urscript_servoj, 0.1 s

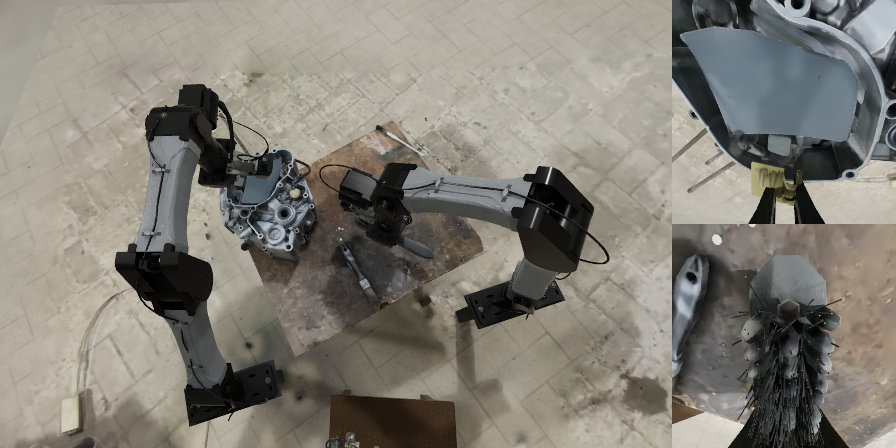R joints 46 105 76 -62 0 2, 225 -108 67, -2 -2 -100, 69 -72 0, 28. L joints -18 131 135 -87 0 94, 442 195 156, 12 -4 -99, -92 38 -13, 15. Camera 1 31 865, 34 -4 -94, -30 -95 -7
servoj([0.8053, 1.8294, 1.3186, -1.0886, 0.0034, 0.0435]) # right
rq_move(178) # right
servoj([-0.3172, 2.2905, 2.3622, -1.5131, -0.0032, 1.6454]) # left
rq_move(215) # left

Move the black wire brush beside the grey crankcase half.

servoj([0.8061, 1.8230, 1.3317, -1.0942, 0.0031, 0.0445]) # right
rq_move(191) # right
servoj([-0.3159, 2.2738, 2.3782, -1.5143, -0.0028, 1.6467]) # left
rq_move(228) # left
